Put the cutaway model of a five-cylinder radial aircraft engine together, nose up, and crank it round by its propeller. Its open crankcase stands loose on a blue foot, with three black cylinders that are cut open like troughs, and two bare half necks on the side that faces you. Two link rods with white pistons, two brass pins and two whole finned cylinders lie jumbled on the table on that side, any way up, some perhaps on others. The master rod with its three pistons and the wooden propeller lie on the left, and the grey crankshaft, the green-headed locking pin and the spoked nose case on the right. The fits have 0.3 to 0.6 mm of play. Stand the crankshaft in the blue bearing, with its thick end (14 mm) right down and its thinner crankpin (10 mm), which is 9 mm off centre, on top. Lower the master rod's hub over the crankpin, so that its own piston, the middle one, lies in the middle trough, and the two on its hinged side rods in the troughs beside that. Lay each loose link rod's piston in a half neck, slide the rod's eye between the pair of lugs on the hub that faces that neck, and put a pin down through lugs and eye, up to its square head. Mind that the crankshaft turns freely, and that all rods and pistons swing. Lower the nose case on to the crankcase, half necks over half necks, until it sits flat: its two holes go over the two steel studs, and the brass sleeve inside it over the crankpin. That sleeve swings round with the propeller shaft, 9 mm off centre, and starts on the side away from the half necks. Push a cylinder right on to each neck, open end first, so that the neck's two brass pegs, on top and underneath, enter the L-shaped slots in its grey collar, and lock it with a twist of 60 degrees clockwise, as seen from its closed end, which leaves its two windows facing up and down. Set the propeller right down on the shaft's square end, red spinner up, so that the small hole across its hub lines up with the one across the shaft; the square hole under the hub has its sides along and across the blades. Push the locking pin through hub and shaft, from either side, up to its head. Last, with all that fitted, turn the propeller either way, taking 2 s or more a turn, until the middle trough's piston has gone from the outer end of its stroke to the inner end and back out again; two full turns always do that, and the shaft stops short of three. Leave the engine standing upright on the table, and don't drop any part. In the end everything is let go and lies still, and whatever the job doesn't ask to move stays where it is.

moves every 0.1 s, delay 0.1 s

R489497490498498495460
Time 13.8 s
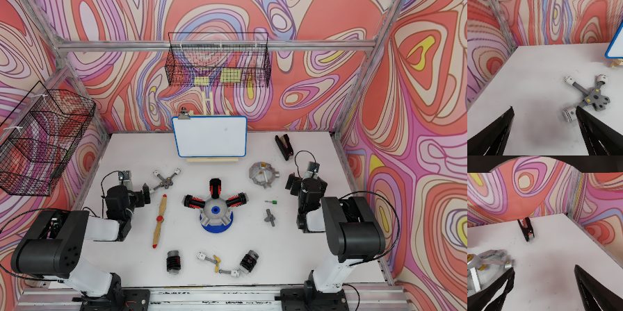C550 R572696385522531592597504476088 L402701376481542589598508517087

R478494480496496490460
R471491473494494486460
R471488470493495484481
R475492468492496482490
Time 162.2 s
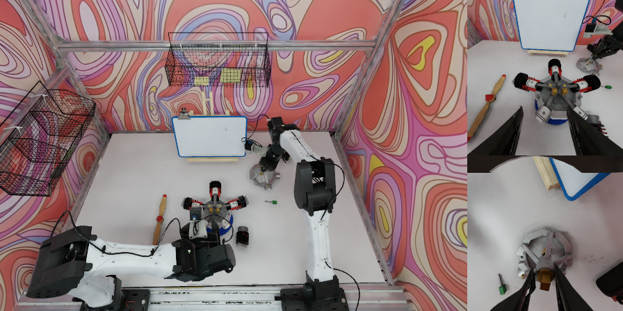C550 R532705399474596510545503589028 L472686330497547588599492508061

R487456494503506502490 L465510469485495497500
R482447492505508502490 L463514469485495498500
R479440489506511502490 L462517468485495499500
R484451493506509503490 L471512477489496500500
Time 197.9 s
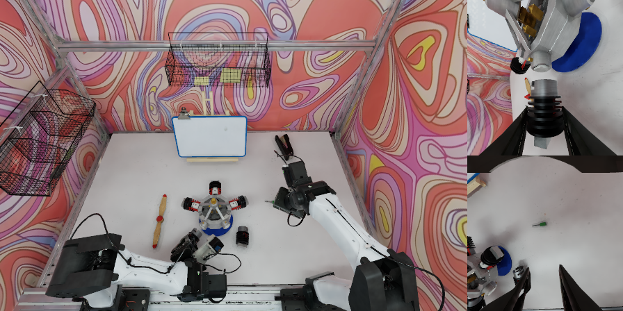C550 R544690348490593536591523465041 L465700322486548586552578465046

L505496503
L502498501
hold
hold
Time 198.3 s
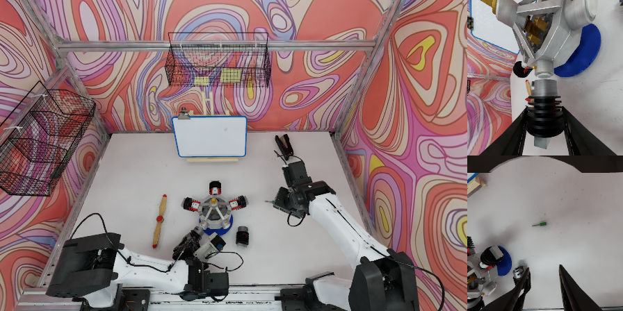C550 R544690348490593536591523465041 L466699323486547587553578466046

hold
L501500500
L501500501
hold
L501500502
L501500502
L501500503
L501500502
L501500503
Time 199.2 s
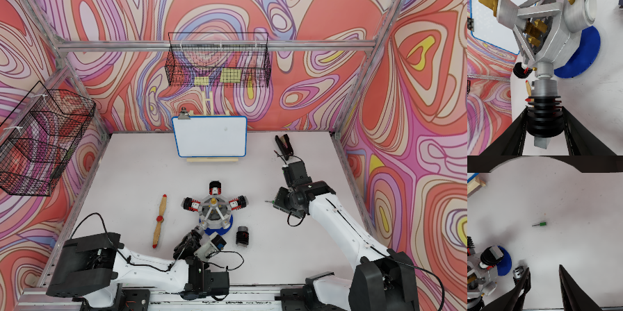C550 R544690348490593536591523465041 L466699323486548587553578466046

L501500502
L501500503
L502500502
L502500503
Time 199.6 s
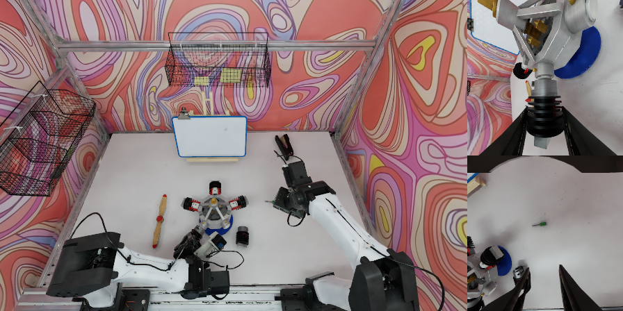C550 R544690348490593536591523465041 L466699324486548587552578466046

L502500503
L501501503
L501501502
L501501502
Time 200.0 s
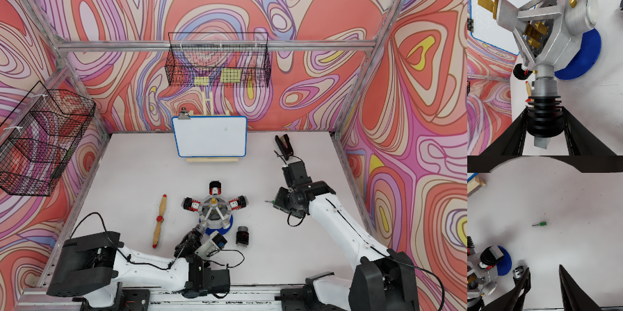C550 R544690348490593536591523465041 L466699324486548587553578466046

L501501503
L501500503
L501500503
L502500502
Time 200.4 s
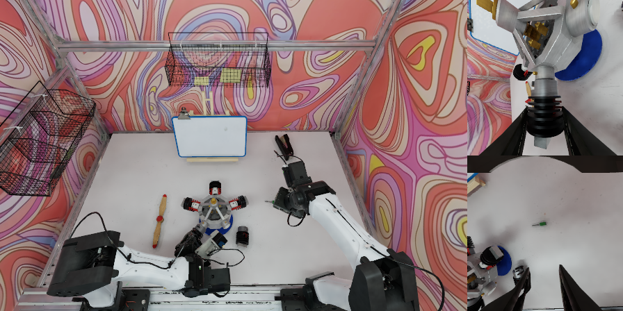C550 R544690348490593536591523465041 L467699325486548587553578466046

L502500502
L502500502
L502501502
L502500502
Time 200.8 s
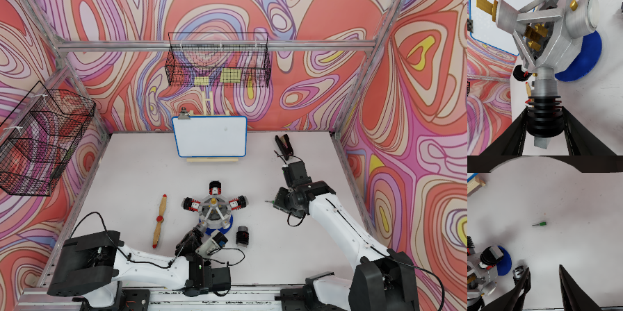C550 R544690348490593536591523465041 L467699325486548587553578466046

L502500502
L502500502
L502500503
L502500503
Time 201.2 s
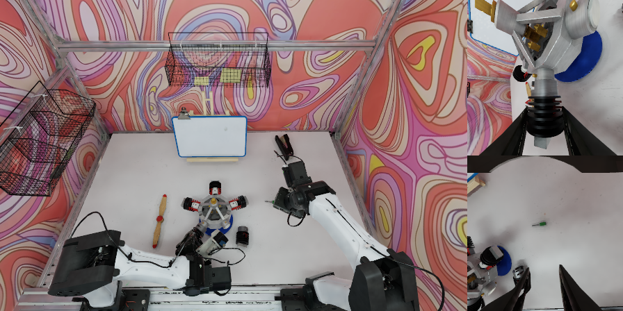C550 R544690348490593536591523465041 L467699325486548587552578466046

L502500502
L502500501
hold
hold
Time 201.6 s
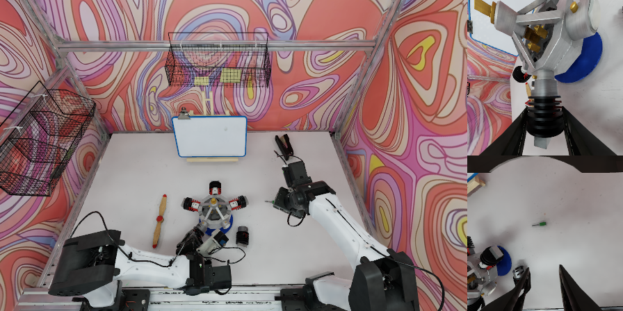C550 R544690348490593536591523465041 L468699326486548587553578466046

hold
hold
L501500501501500499490
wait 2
L501499501
L501500502
L502500502
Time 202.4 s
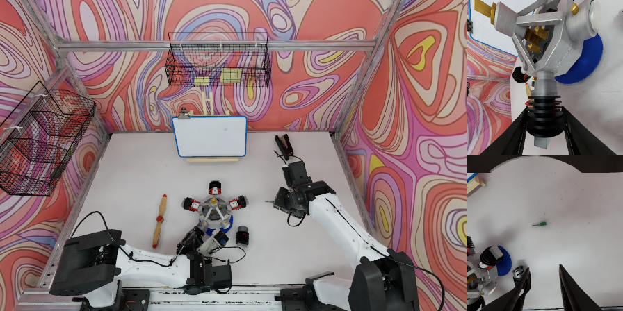C550 R544690348490593536591523465041 L468699326486548587553578466046

L502499502
L501499502
L502499502
L502499502
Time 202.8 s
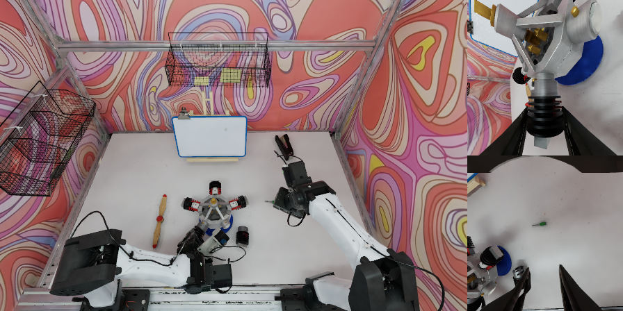C550 R544690348490593536591523465041 L468699327486547587553578466046

L503499503
L504499505
L504499506
L505499506
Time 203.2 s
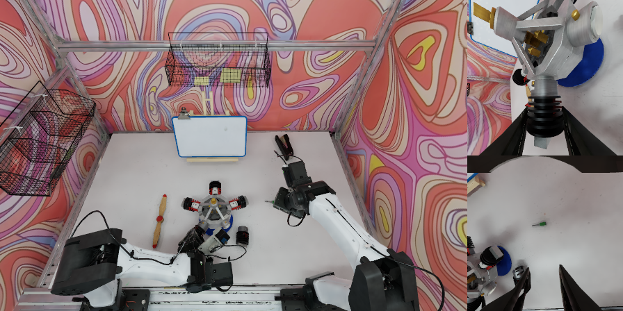C550 R544690348490593536591523465041 L469699328486547587553578466046

L504499504
L503499503
hold
hold
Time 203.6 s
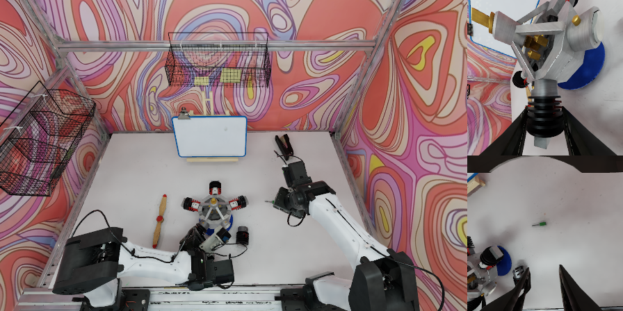C550 R544690348490593536591523465041 L469699329486547587552578466046

L501500500501500501490
L501500499502500503490
L501500499504500506490
L501500499506500507490
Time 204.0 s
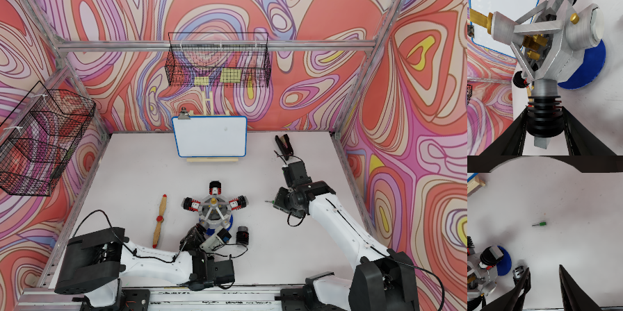C550 R544690348490593536591523465041 L469699329484545588549581467046

L501500499507500508490
L500500499508500509490
L500499499508499510490
L499499499508499510490
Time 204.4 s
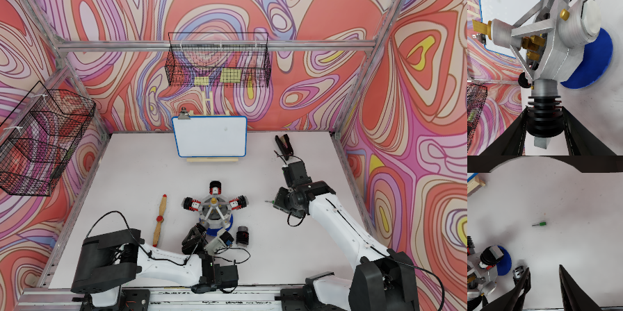C550 R544690348490593536591523465041 L469699329480535591539588474046

L499499499506499506490
L498500498503499502490
L498500498
L498500498
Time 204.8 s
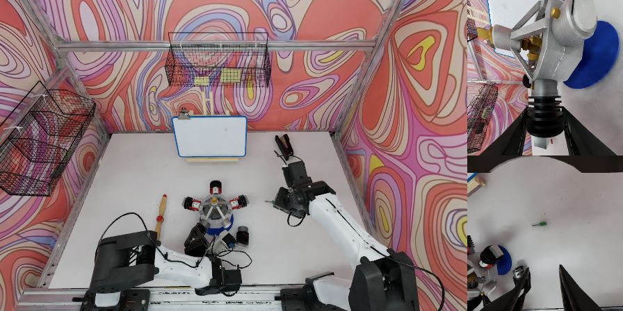C550 R544690348490593536591523465041 L470699329478530593534591479046

L498500498
L498500498
L497500498
L498500498
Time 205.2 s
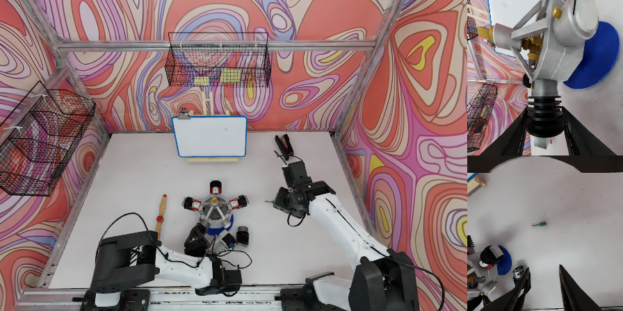C550 R544690348490593536591523465041 L470699329477530593536591479046

L498500499
L498500499
L498500499
L498500499
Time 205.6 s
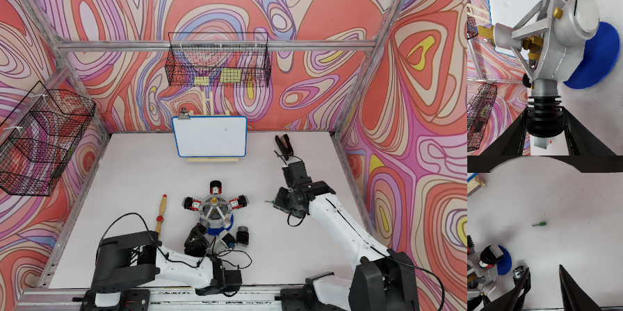C550 R544690348490593536591523465041 L470699329477530593536591479046

L498500499
L499500499500500501525
L500500500500500500525
L500500500500500500522
L501502501
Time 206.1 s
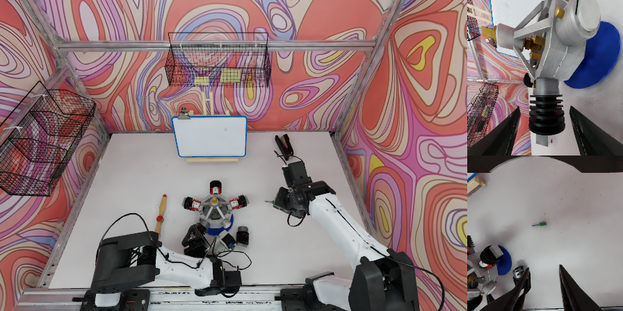C550 R544690348490593536591523465041 L470698329477529593535592480069

L501503502495499492500
L501504502490499485500
L501504502485499479500
L503505501482500476500
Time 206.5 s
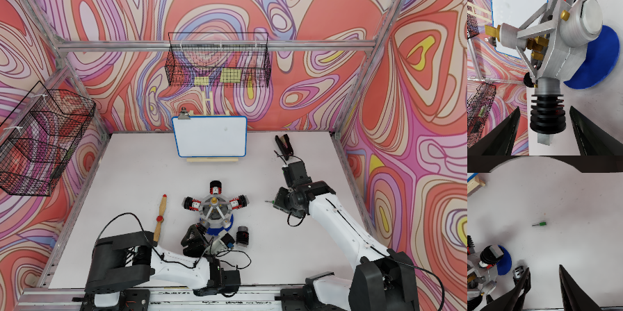C550 R544690348490593536591523465041 L469697329481536591546586476069

L506508501480501475500
L508512499480502475500
L510511499480503475500
L512510499480503475500
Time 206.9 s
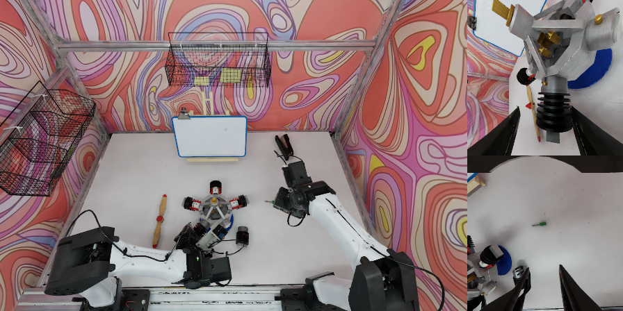C550 R544690348490593536591523465041 L467697329490553584564568465069

L514508499481504474500
L514507498481505473500
L515506498482505473500
L516504498482506472500
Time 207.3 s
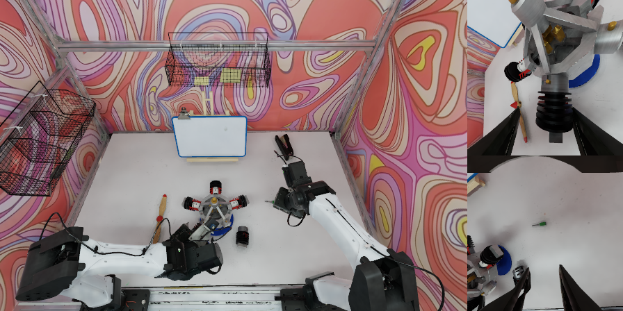C550 R544690348490593536591523465041 L466699329500566575576549458069

L518503498483506472500
L518501498483507471500
L519499498489507478500
L519497499494507484500
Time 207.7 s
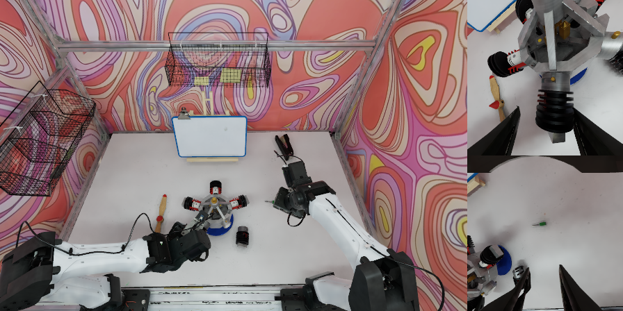C550 R544690348490593536591523465041 L466701329515575564585523453069

L519496499498507490500
L517496501499507491500
L515496501499506492500
L515495502500506492500
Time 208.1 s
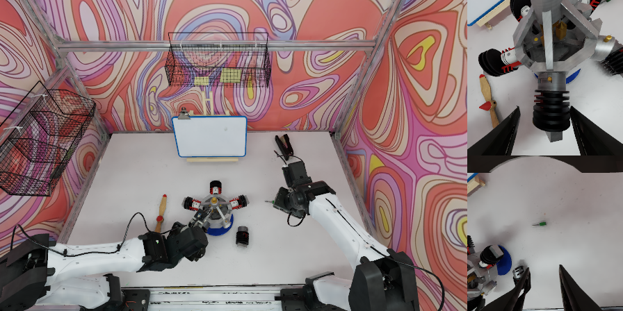C550 R544690348490593536591523465041 L467701328518576562585519451069

L514495502501505493500
L512494502501504494500
L509495502501502495500
L506496502501501497500
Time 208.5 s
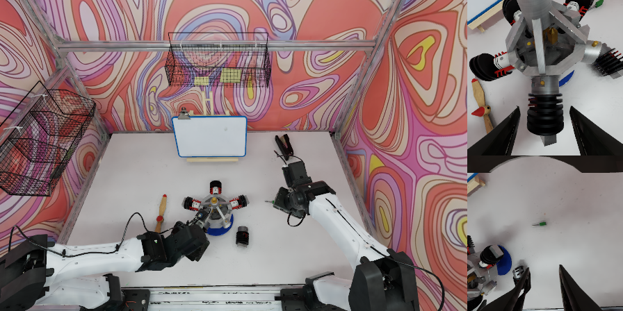C550 R544690348490593536591523465041 L470700328525575561583515447069

L503498501
hold
hold
hold
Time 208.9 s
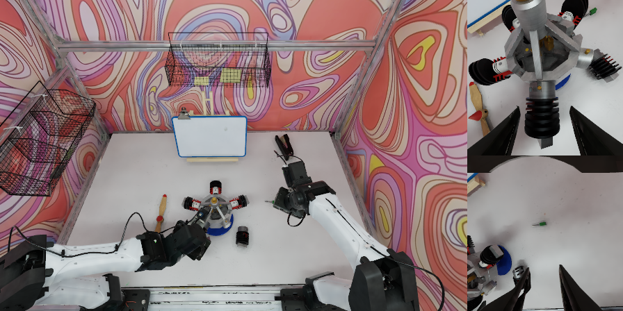C550 R544690348490593536591523465041 L471700329526575561583514447069

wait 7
L498501500500499501492
L498501500500499501492
L498501501500499501484
L499500501500499500484
L500500501500499500484
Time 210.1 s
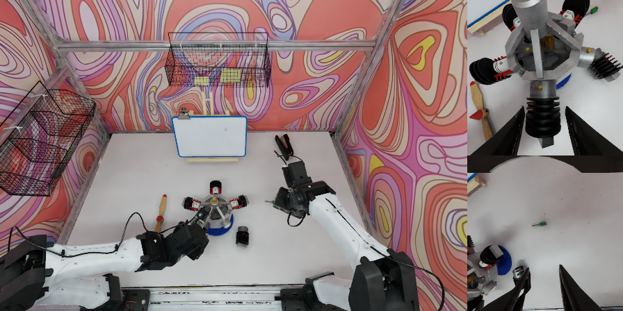C550 R544690348490593536591523465041 L471700329525575561583515447049

L501500500500500500484
L502500499500500499484
L502500500500500499492
L501500500500500499492
